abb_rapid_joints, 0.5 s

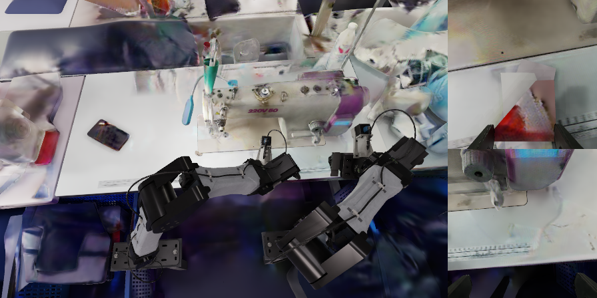R joints -55 64 46 -46 -28 -44, 210 -389 138, 60 -3 -80, -7 -100 -1, 92. L joints -67 116 74 -24 -31 -50, 250 -149 40, 61 -13 -79, -19 -98 2, 56. Camera -85 -13 828, 46 -2 -89, -7 -100 -2
T_ROB_R: MoveAbsJ [-54.6,64.0,45.7,-46.5,-28.5,-44.1], vmax, fine, tool0;
T_ROB_R: g_MoveTo 91.7;
T_ROB_L: MoveAbsJ [-67.2,115.8,73.8,-23.8,-30.7,-50.3], vmax, fine, tool0;
T_ROB_L: g_MoveTo 55.8;

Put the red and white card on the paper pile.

T_ROB_R: MoveAbsJ [-54.6,64.0,45.7,-46.5,-28.4,-44.1], vmax, fine, tool0;
T_ROB_R: g_MoveTo 92.2;
T_ROB_L: MoveAbsJ [-67.0,117.7,73.2,-23.9,-31.3,-51.3], vmax, fine, tool0;
T_ROB_L: g_MoveTo 54.3;
